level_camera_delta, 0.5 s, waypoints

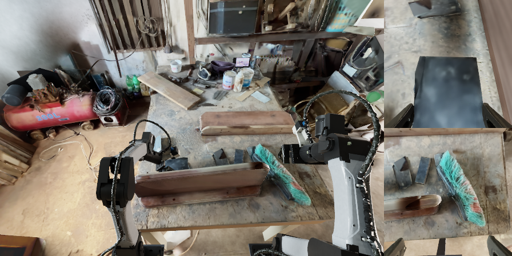R 365 563 356, -1 88 47, 100 2 -2, 93. L -111 800 463, 71 70 6, 9 0 -100, 81. Camera 872, -2 75 67, 100 2 0

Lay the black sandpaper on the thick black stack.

R499502504500500500500 L500504500500500501485
